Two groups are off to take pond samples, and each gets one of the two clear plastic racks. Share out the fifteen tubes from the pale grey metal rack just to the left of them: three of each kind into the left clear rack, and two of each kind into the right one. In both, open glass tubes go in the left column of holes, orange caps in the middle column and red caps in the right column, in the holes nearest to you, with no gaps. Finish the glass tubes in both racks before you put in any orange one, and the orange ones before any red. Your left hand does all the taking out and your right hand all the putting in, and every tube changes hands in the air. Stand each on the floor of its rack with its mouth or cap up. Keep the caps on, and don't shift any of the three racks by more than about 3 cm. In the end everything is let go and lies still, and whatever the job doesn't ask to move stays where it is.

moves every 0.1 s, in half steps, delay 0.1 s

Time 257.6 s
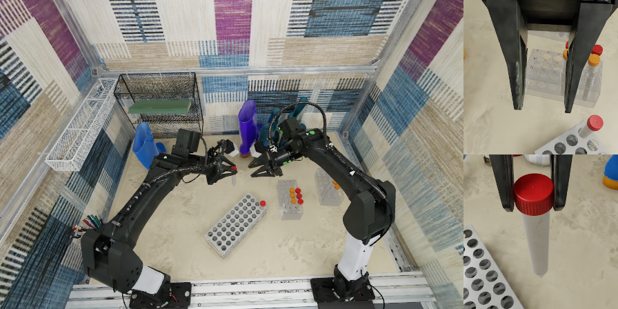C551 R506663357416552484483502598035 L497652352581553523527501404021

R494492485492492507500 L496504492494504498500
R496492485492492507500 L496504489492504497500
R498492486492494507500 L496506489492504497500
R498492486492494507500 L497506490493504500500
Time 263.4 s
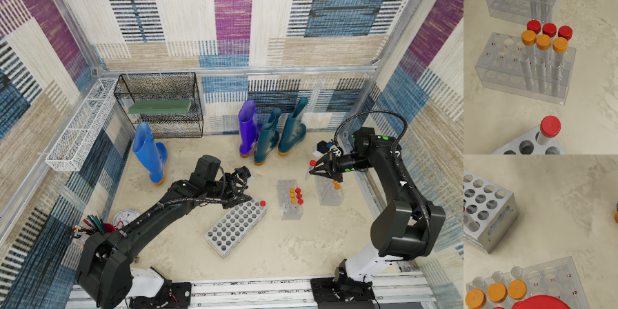C551 R562668361425564519528504596015 L509669339581555521526498404041

R576486490502512511500 L510524490504496498500
R576488490500514510500 L509526492504496498500
R576486490500514510500 L506530492
R574484491500514510500 L505532494
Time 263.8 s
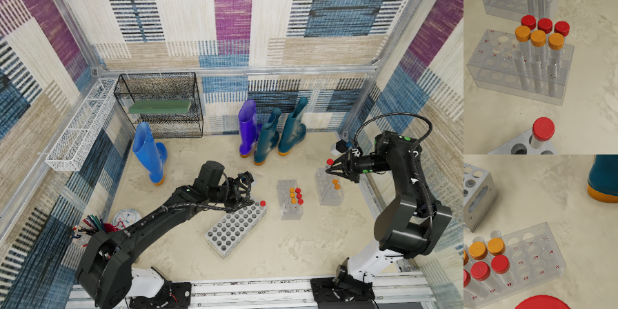C551 R577667362428564527537503593015 L511673337581555522527499404042

R576490492502514511500 L502532497
R575500494502514511500 L501532498
R574506496502514511500 L500536497
R549500495503510510500 L500532497
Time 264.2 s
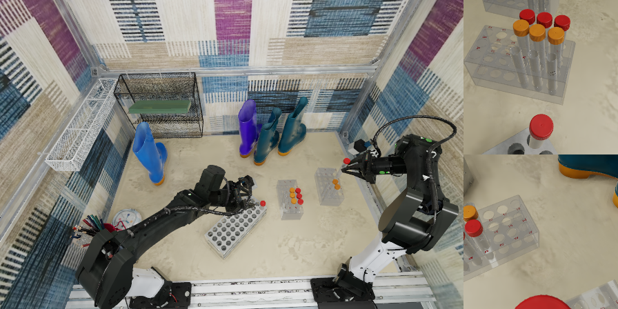C551 R592669364431563535546502589015 L512676337581554523527499404042

R542512494503508510500 L498530496
R539524495504508508500 L500528497
R545536497503510510500 L498530496
R540538497503510510500 L498530496
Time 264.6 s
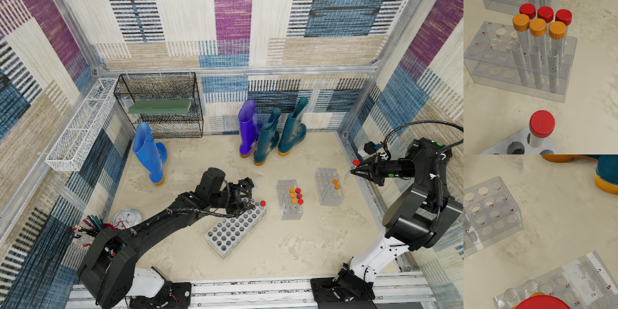C551 R601672364433563539551501586015 L512679337581554523527500404042

R522540497503506510500 L496526495
R509536494503504510500 L496524495
R504532495504504508500 L496524495
R506530495503504510500 L496524495
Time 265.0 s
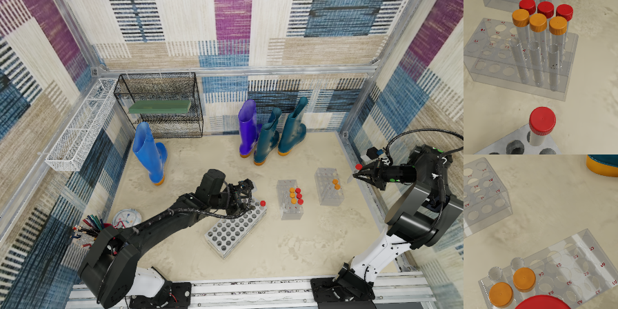C551 R605679364434563540554502584015 L512681337581553523528500404042

R506524495503504510500 L496522495
R506520495503504510500 L496522495
R506516495503504510500 L496520495
R505516494502504511500 L496522492
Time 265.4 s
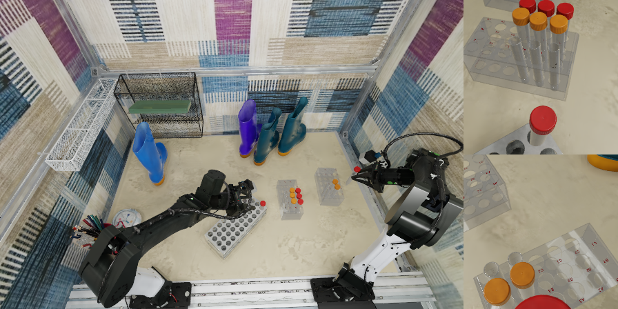C551 R605682365434563541554502584015 L512681337581553523528500404042

R504518491500504510500 L496522492
R504522491499504512500 L496522492
R503520490499504512500 L495522494495498504500
R504514491500504510500 L495520494
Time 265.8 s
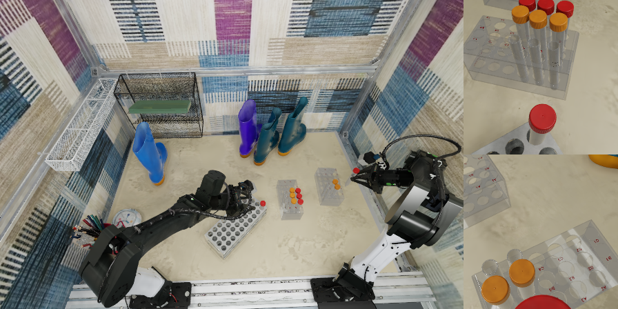C551 R605685365434563540554502584015 L512682337581553523528500404042

R504510491500504510500 L495520494
R504506491500504510500 L495518494
R504506491500504510500 L495518494
R504506491500504510500 L495518494
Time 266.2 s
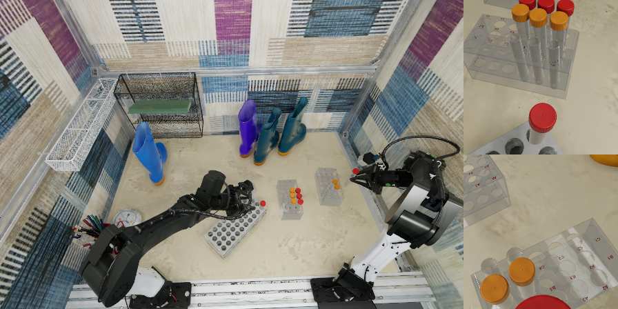C551 R605685364434563540553502584015 L512683337581554523528500404042

R503506492500504510500 L496512495
R505502494500504507500 L500506497
R506500495501504506500
R508502496
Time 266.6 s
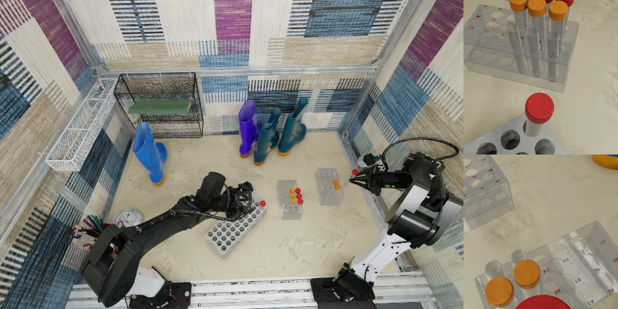C551 R604686364432561541553503585015 L511685336580555523528498404042

R508502496
R510502497
R510502497
R508502499
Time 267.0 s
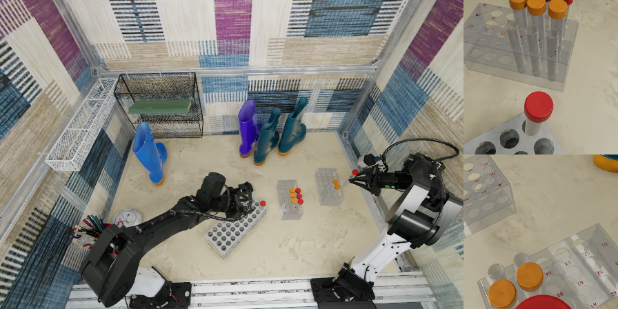C551 R604686364431560541553504584015 L511685336580555523528498404042

R505502504 L505498504
R500502507 L509498504
R493504510 L520498507
R486504515 L529496515
R486502515 L541492521
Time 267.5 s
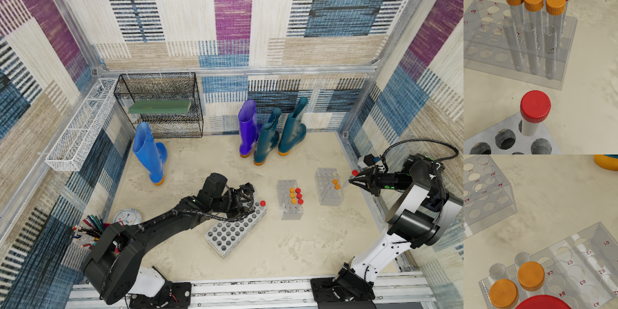C551 R604687363431559541554506584015 L512687336580556522528497404042

R486498515 L550486530506498495500
R485496514504498495500 L551486531508498493500
R485498514504498495500 L548490529508498493500
R483496512504496495500 L533486525508498493500
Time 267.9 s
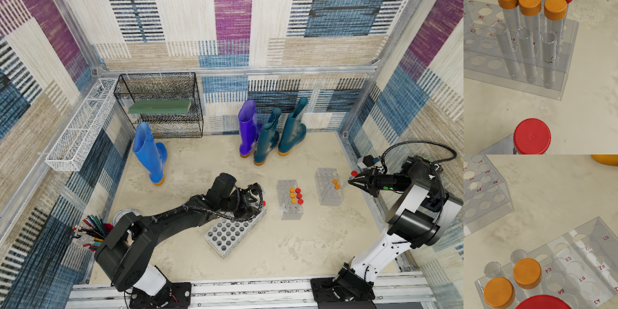C551 R604688364431559542556507582015 L519690338579557520527497404042

R483500512504496495500 L527488523508498493500
R483502512504496495500 L526486522508498493500
R482502511504496495500 L524486518506498495500
R483504510504494495500 L521488516506498495500
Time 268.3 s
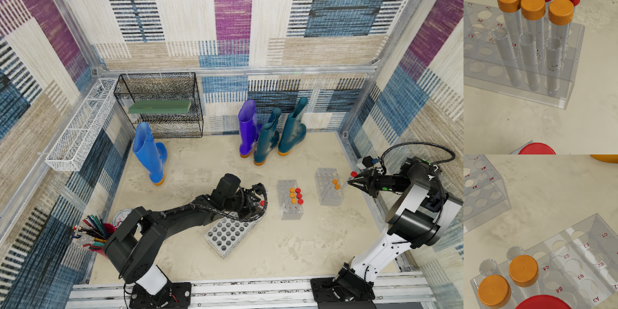C551 R605690364432559543557507582015 L522692339580557521528497404042

R482506511504494495500 L518486516506500495500
R481506508504494495500 L515486516506500495500
R481512508502494494500 L512488514505500496500
R482518507500494493500 L510486513505500496500
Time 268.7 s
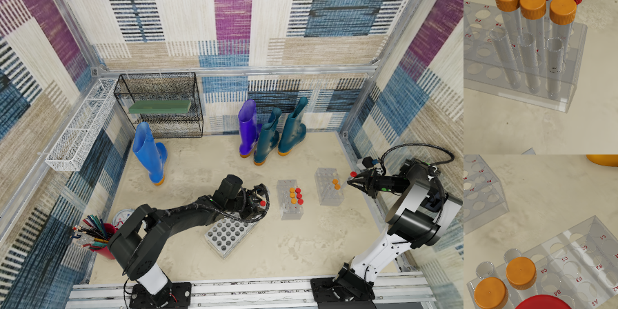C551 R604690365431557544557506582015 L523694340580557521528497404042

R484518505499492492500 L510484513505500496500
R485522504497492490500 L509486512505500496500
R485524504494492488500 L509486512
R485518504496492489500 L507484510
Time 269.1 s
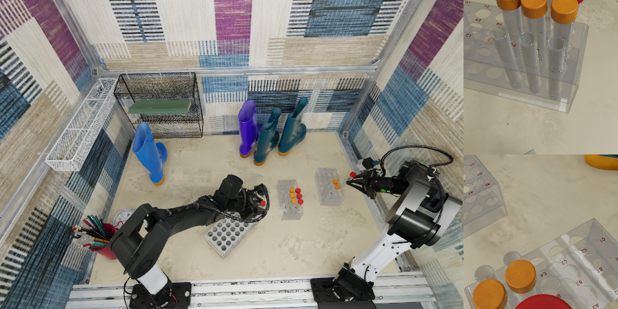C551 R604691365430556545558506581015 L524694340580556522528498404042

R485510506497492488500 L507486510
R484508505497492488500 L507486510
R484508505498492489500 L506486509
R484506505498492489500 L506486509
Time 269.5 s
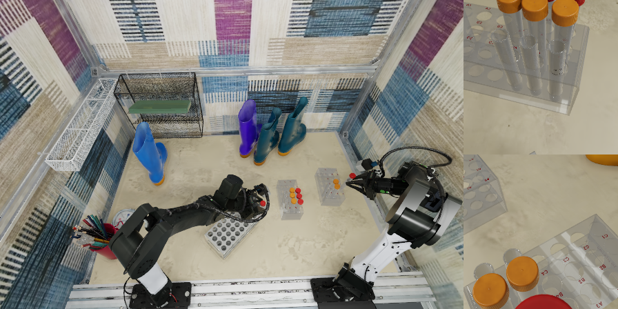C551 R604693365431556545558506581015 L524694340580556522528498404042

R484502505497492490500 L505488506
R482498504498492493500 L504492505
R485494504499494494500
R486490502
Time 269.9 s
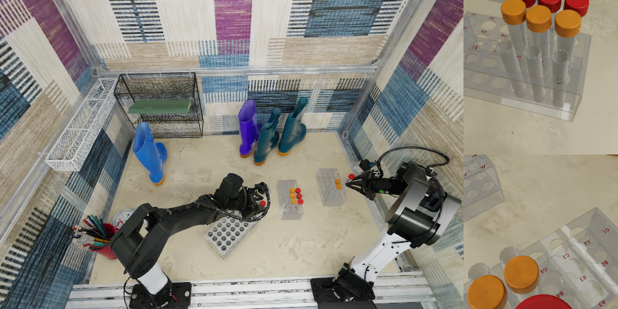C551 R604695365433560543557505582015 L525692341581555523528499404042

R490488500
R494486501
R496486499
R496486499
R496488499
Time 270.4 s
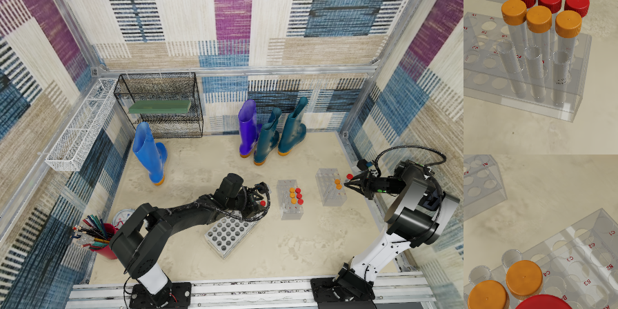C551 R603695365433561542556504583015 L525692341581555523528499404042

R497490500
R497494500
R499496502
hold
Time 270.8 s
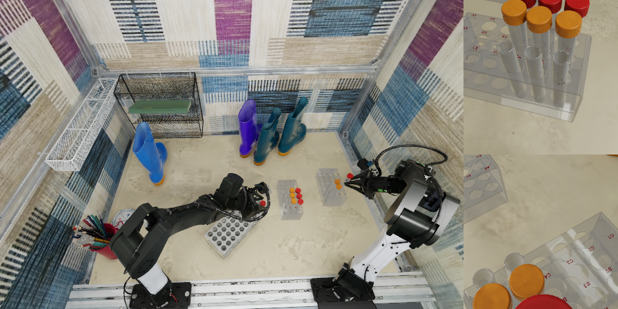C551 R603694365433561542556504583015 L525692341581555523528499404042

hold
hold
hold
R499510504 L500500500500500500475
R501522506500500500500 L500500500500500500475
